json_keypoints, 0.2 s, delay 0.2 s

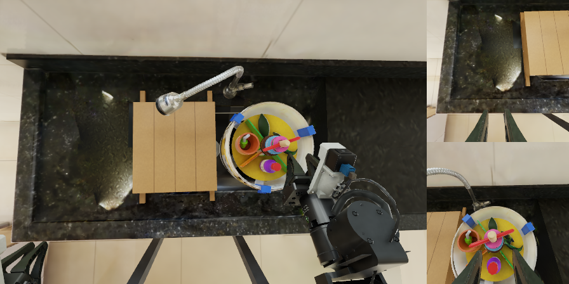R 456 -222 274, 80 -2 -60, -2 -100 0, 40. L 288 308 261, 57 0 -82, 0 -100 0, 22. Camera 459 -10 692, 8 -7 -99, -1 -100 6
{"right": {"points": [360.5, -219.7, 345.6, 456.9, -191.7, 273.4, 455.9, -251.5, 273.7]}, "left": {"points": [219.6, 308.4, 359.1, 288.1, 287.5, 260.6, 288.2, 329.3, 260.7]}}

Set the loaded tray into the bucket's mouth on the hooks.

{"right": {"points": [314.3, -249.8, 348.5, 409.3, -220.1, 275.1, 409.6, -279.6, 275.5]}, "left": {"points": [219.5, 308.4, 359.3, 288.0, 287.4, 260.8, 288.2, 329.2, 260.9]}}
